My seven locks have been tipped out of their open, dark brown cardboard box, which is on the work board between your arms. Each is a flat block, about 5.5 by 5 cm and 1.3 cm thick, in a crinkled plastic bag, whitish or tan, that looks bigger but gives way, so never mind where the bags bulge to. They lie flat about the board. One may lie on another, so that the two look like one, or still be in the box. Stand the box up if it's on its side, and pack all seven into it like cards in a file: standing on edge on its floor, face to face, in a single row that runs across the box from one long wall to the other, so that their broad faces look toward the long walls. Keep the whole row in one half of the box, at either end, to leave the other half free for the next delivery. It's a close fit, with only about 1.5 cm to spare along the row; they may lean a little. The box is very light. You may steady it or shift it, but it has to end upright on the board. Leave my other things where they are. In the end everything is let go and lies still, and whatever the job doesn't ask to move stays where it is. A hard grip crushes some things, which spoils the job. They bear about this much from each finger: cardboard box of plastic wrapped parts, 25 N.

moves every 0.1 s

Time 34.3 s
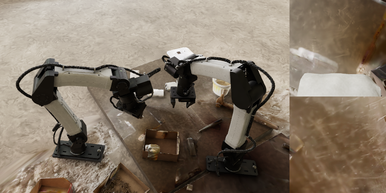C544 R540704448498600509600502502057 L491698429513595529587503451056

R507483597530487499500 L537485478479470507490
R502482603530488499500 L536490471476472507490
R501480604530489500500 L532498460474475507490
R502478602530490500500 L530504452473478506490
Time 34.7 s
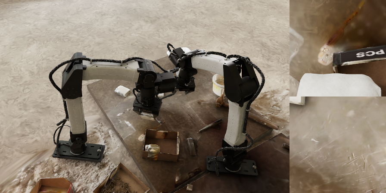C544 R541705472493596526599504512057 L503695421501600509597502475056

R503477589528492499500 L523507453476482505490
R503477577525493499500 L519507458479485503490
R503476556521495498500 L512503473486490501490
R503476541517497498500 L509501485491494500490
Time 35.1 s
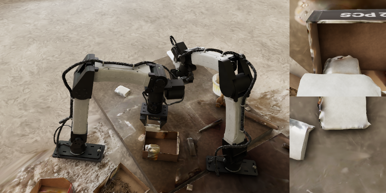C544 R540705486490592537598503520057 L507698410496600491599503487056

R504477531514499498500 L508499493495496499490
R504478528513501498500 L508499496497498499490
R505479527513501498500 L508499498
R505479526512501498500 L507500499
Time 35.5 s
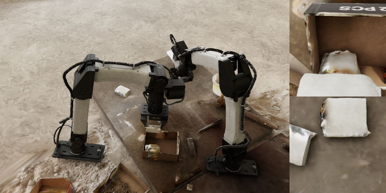C544 R540703489489591540598502521057 L508697409496599489599503490056

R505482523511502498500 L506500499
R505488516508502499500 L503500500
R504495508504501499500 L503500500
R503499502
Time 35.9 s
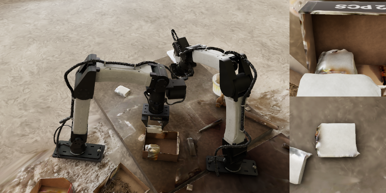C544 R541699494490587548598500520057 L509697409496599488599503490056

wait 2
R499501498
R499501498
R499501498
R500501498
R500501498
R500501498
R500501498
R497501504504501501512 L501503500497500499490
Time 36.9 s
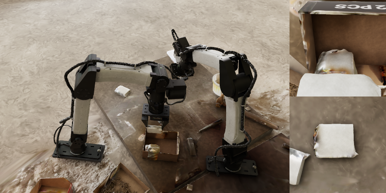C544 R541699494491587548598499520060 L509698409496599488599503490056

R495501511509501503512 L502506498493501500490
R494505515514501504507 L503512496487501500490
R495507518519501505500 L503518495482502501490
R494505520523502505500 L502524494481503500490
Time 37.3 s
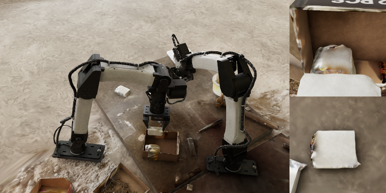C544 R541707496490583554598499519069 L510700408495597477600503491056

R492499523527502506500 L500529492482504500490
R491492526530502507500 L497534490486504500490
R489489526531501508500 L496537490490504499490
R488490525531500507500 L496535490493503498490
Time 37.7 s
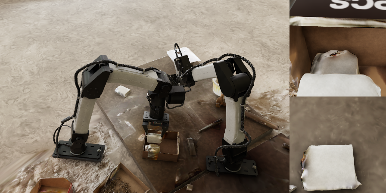C544 R541714500488570570599500517069 L509710406492593465599504489056

R488494524531500507500 L498532490496502497490
R488502522528500506500 L500525490497502497490
R490511518525501505500 L500521488498501497490
R491513514521501504500 L500515488498501498490
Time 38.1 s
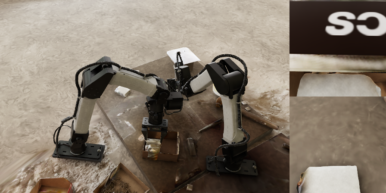C544 R540720505486554583599500517069 L508717405494593464599502488056

R492510512518500503500 L498512488
R493501509515500503500 L498508491
R494500506511500502500 L497507493
R495502503508500501500 L495506493
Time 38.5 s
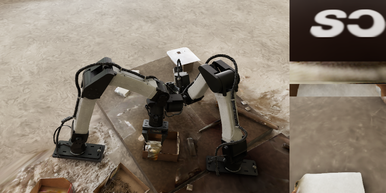C544 R539723507485544589599500516069 L509718404495593464599500488056

R496508501505500500500 L495505493
R496510499503499500500 L494505493
R497509498 L494505493
R497510497 L495504494
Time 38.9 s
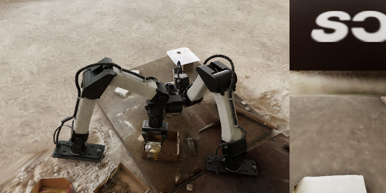C544 R539725508485541590599501516069 L509719403495593464599500488056

R497513496 L496501495
R498514496 L497500495
R499516495498499498500 L497499496
R499518494497499497500 L497499496
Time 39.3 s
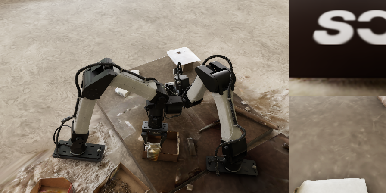C544 R538725509485539591599501516069 L508720403495593463599501488056

R499518493497499497500 L498499497
R499518493496499497500 L498499498
R499517493496499497500 L498498499
R499512494497499498500 L498499499
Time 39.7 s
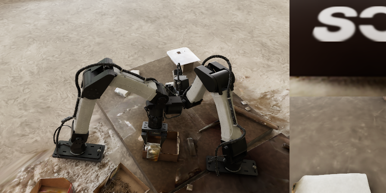C544 R538727509485540590599501516069 L508720402495593463599501488056

R499511494498499498500 L498498499
R499511494498499498500 L498499499
R499510495498499498500 L499498499
R499506497 L499499499
R499506497 L499499499
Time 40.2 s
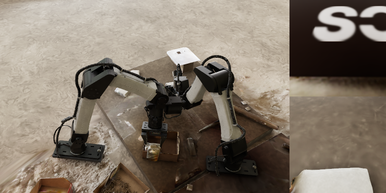C544 R538728508485541590599500516069 L508720402495593463599501488056

R499506497 L499499500
R499506497 L499499499
R500505497 L499499499
R500506497 L499499500
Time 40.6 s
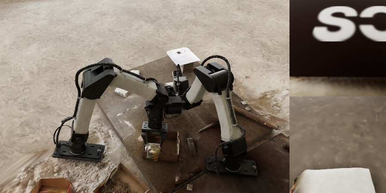C544 R538728508485540590599500517069 L508720402495593463599501488056

R500506498
R500505498
R501505498
R501505498
R501505498
R501505498
R501505498
R501505498
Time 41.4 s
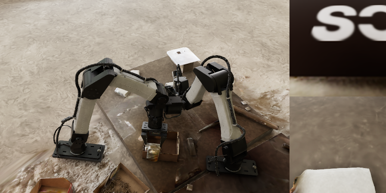C544 R538728508485540590599500517069 L508720402495592462599501488056

R500502498498500499460 L501499501500500500514
R500499498498500499460 L503500502500500499505
R503499499498501499474 L503500502
R503498499498501499474 L504501505
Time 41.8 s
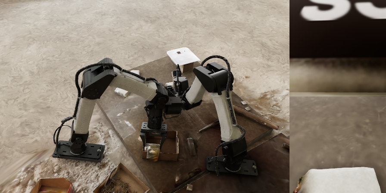C544 R538728508484540590599500517056 L507719401493591460599502488061

R502498499498501499474 L506502507503500497500
R502498499 L507503508504500497500
R502498499 L507498509504500495500
R502498500 L507493510505500494500
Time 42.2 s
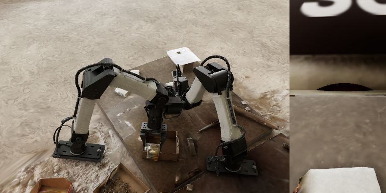C544 R538728508484540590599500517056 L507719400493591459599502488060

R502479501500501500490 L508483511506500491500
R501461502502501502490 L509473513507500489500
R502441494501502503490 L508464520511500492500
R501423487503502505490 L507460526514501495500
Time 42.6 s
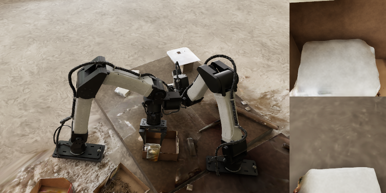C544 R539726503486550585598496518056 L508711401498592461599497488060

R501415472500504506490 L499462541520503498500
R502414463499507508490 L487467553524505501500
R505433450491509507490 L472475569528508499500
R510455442485511505490 L463480580530511496500
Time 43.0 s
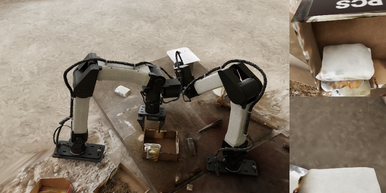C544 R539707487488560579598497518056 L504702412498597476599498483060

R512475437478513502490 L458487586531514493500
R512483436475514500490 L455494586531516494500
R500476440477515501490 L458500586531518494500
R488463445481516503490 L465501588531519493500
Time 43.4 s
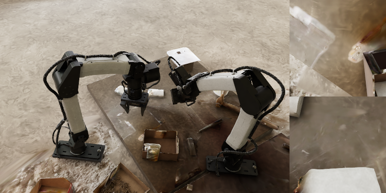C544 R541709462499584554599492513056 L487699433500600495596498473060

R472457449483516506490 L470501591531520491500
R463458450483518507490 L472500594532520490500
R456466450481518507490 L472498595532521490500
R452476447478518506490 L472496595533521489500
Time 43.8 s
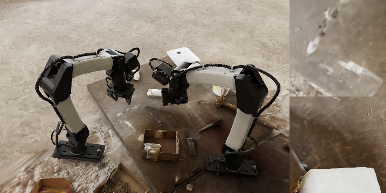C544 R529699444504593535599493507056 L473702454509599511592496461060

R453483442475518507490 L473491595533521488500
R455485439474519507490 L475488592533521488500
R460490436473518508490 L483485581530520488500
R464496434472517509490 L488485570528518490500
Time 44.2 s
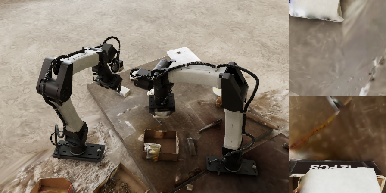C544 R517698425508599509600492500056 L462702474522594526586494449060

R471499442475515509490 L498488552522514493500
R473499452478514509490 L502492538517510496500
R476496473486511509490 L504495529514506498500
R479494487492509509490 L503495527512503499500
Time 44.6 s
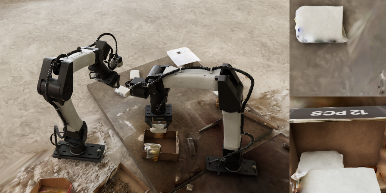C544 R514699411507599489599492493056 L461701479529591530580494441060

R481493497497507508490 L501496526512501500500
R483492500498506508490 L501496526511500500500
R483492501499506508490 L500495524510499500500
R483493502499505508490 L499495521509499500500
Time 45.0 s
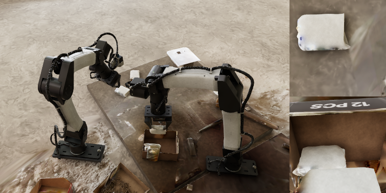C544 R513699409506599486599493491056 L462701482530589533579496439060

R484493503500504507490 L499494517508498500500
R486494504501503506490 L499495513507498500500
R489497504501502505490 L499497508504499500500
R493500503501501503490 L499498504
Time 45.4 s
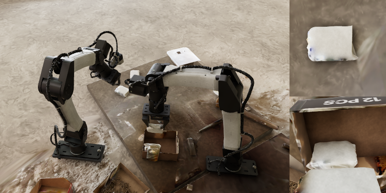C544 R510697410501599486599497488056 L462700485530587538580499439060

R496501502 L499498502
R498501502
hold
hold
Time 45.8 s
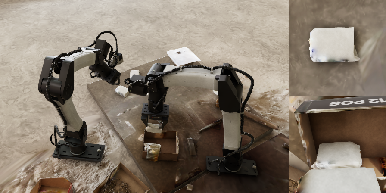C544 R509698410500599487599499488056 L462700485530587539580499440060

hold
hold
R501503500497499500490 L503500505504500498530
R501505500493499501490 L505500509507501496530
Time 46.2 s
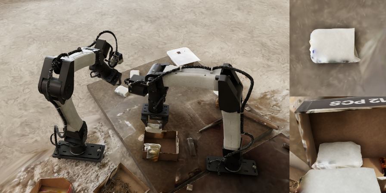C544 R509698410500599486599499488056 L462700486530587539580499440075

R502509499486498502490 L507504513511501493515
R503511500481497502490 L509505514514501490500
R503513498477495503490 L512505516517502487500
R504513495474494503490 L514501519520503485500
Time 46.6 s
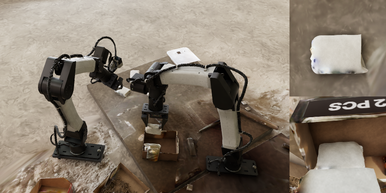C544 R509702412498595470599498487056 L462708488534582546580501440090

R504514491475493503490 L516496521523503483500
R505514489476493503490 L517494522524503483500
R505519487482494502490 L517493522525503482500
R505523485486495502490 L517493523524503482500
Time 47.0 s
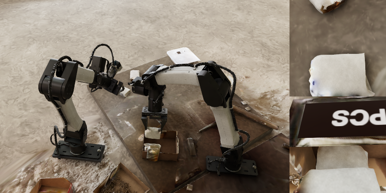C544 R509709412497588453600499491056 L464712492543568559579502439090

R504526483490497501490 L516498521523503482500
R502528484492498500490 L516498520522503482500
R498524485495498501490 L515498517521503483500
R498519485496499501490 L513496516520503484500
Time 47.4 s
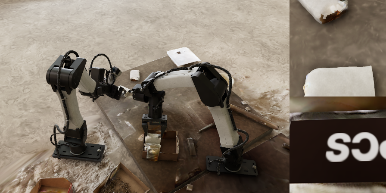C544 R509717410497586449600499492056 L466721495551554567579502439090

R499513483496499501490 L512497513517503486500
R501509484496499500490 L510498510514503488500
R502505487496500499490 L509493507512503490500
R504503489496501498490 L508493505509502492500
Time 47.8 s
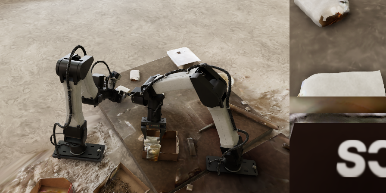C544 R508719408496586450600501493056 L467725498554545571579502438090

R504503489496501498490 L507495502507502494500
R504503489496501498490 L506500500504502495500
R504503489496500498490 L506501498502502495500
R504503489496500498490 L506501497501502496500
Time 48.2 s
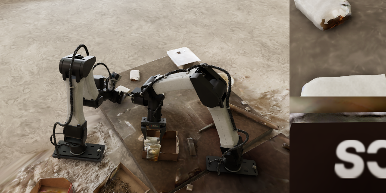C544 R508720408496586449600500493056 L468727499555542572579503439090

R503503490496500499490 L506502497500502496500
R503501493497500499490 L506504496500502496500
R502500495 L506503496500502496500
R502500495 L506501496500502496500
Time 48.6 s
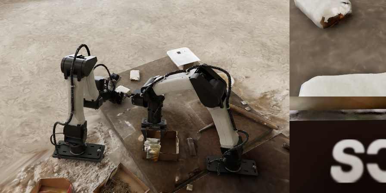C544 R508720407497586448600500493056 L468728499555541573579503439090

R502500495 L505504495498502497500
R502500496 L505504494498502497500
R502500496 L505504494498502497500
R502500495 L505504494498502497500
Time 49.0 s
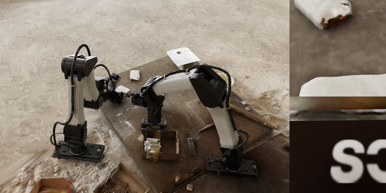C544 R508720407497586448600500493056 L468728499555540573579503439090

R502500496 L505504494497502498500
R502500496 L505504494497502498500
R502500496 L504504494497502498500
R502500496 L504504494497502498500
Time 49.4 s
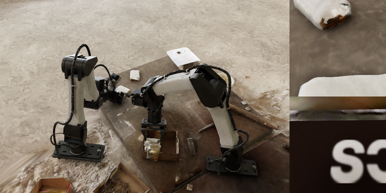C544 R508720407497586448600500493056 L468728499556540573579502438090

R502500496 L503504495498502498500
R502500496 L502503496
R502500496 L501503497
R502500496 L501503497
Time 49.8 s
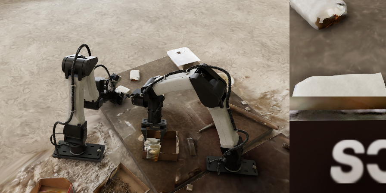C544 R508720407497586448600500493056 L469728499557539572578500438090

R502500496 L500503498
R502500496 L500503498
R502500496 L500503498
R502500496 L500503498
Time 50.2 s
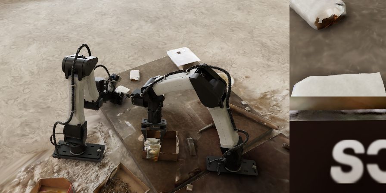C544 R508720407497586448600500493056 L469728498558539572578500437090

R502500496 L499502499
R502500496 L499502499
R502500496 L500502499
R502500496 L500502499
R502500496 L500502499
R502500496 L500502499
R501500499499500500514 L500500499498500501460
R500500503501499500506 L500497499498500500460
R500500503 L499497499498500500460
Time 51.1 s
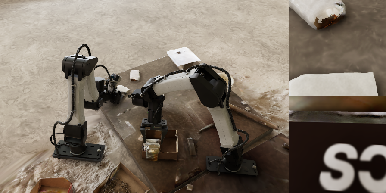C544 R508720406497585447600499493063 L469728498558539572578500437056

R500501504 L499496500499499500475
R500501505503499500500 L500497500499500500475
R500501506503499500500 L500497500499500500475
R499496508505499502500 L499497500
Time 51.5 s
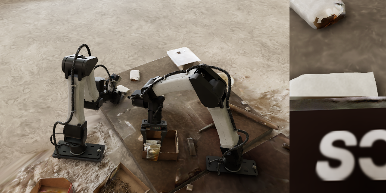C544 R508720405497584446600499493062 L469728498558539571578500437056

R499490511506499503500 L500497499
R499480513508499505500 L501471502504500500490
R498469515510499507500 L502446505509499499490
R502456522514498505500 L505428498509497500490
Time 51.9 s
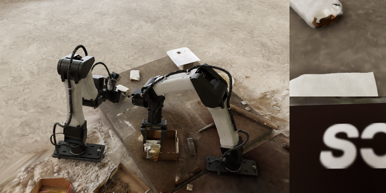C544 R508718406495585447600501493062 L469723496558542570578498437056

R506446529517497501500 L510417493510495501490
R522446540523490498500 L517439473498491506490
R541451547526483496500 L519467458485486511490
R566462554530476497500 L517496449472481517490
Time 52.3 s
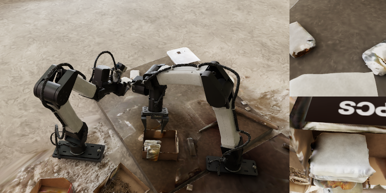C544 R510706413496591459600505501062 L479704483556547568578499437056

R579469560532470500500 L513507449466477523490
R584478561533464502500 L509495451468474523490
R585486561532461501500 L507481449473472521490
R576496564529458502500 L507475448476472519490
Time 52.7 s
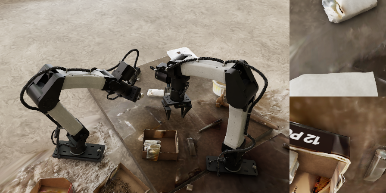C544 R534701427499598480596507528062 L489702462535579550585495448056

R568502569528457503500 L509478446477471518490
R546499577529456507500 L510483444476472517490
R527493582530455510500 L512483442476472515490
R501487590530455513500 L515484441476474513490
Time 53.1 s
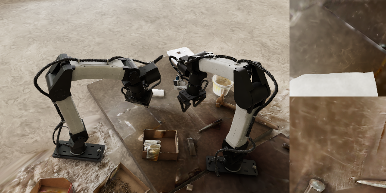C544 R549704444493600495580509560062 L497697442511595529594499467056

R484485595529456514500 L519487439475476510490
R470484600527457517500 L522495436473479508490
R464483601525459520500 L524501435472481507490
R465481596523461521500 L523504444476485505490
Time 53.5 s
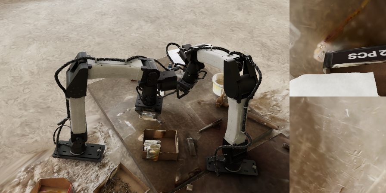C544 R542704469476597504551509586062 L504697421498600502599502484056

R465480592521462522500 L522505454480489503490
R471480576518467519500 L516501473488493500490
R478482561514472516500 L512498487494496499490
R490484532509481510500 L510496496498498498490
